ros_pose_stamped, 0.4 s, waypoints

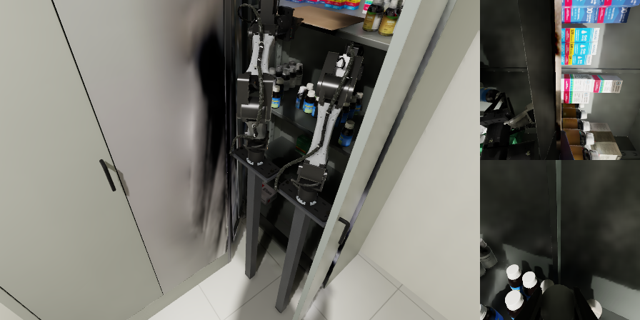R 503 107 234, 89 41 -22, 42 -91 1, 29. L 279 224 425, 100 0 -3, 3 1 100, 1. Camera -564 -450 696, 48 58 -66, 77 -64 0
right_pose: {position: {x: 0.5034, y: 0.1066, z: 0.2336}, orientation: {x: -0.761, y: -0.171, z: -0.612, w: 0.132}}
right_gripper: {position: 0.0291}
left_pose: {position: {x: 0.2795, y: 0.2242, z: 0.4247}, orientation: {x: 0.504, y: 0.510, z: 0.493, w: 0.494}}
left_gripper: {position: 0.0011}

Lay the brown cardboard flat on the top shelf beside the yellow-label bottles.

right_pose: {position: {x: 0.5081, y: 0.1095, z: 0.1974}, orientation: {x: -0.783, y: -0.175, z: -0.584, w: 0.127}}
right_gripper: {position: 0.0000}
left_pose: {position: {x: 0.2791, y: 0.2244, z: 0.4250}, orientation: {x: 0.503, y: 0.510, z: 0.492, w: 0.494}}
left_gripper: {position: 0.0257}
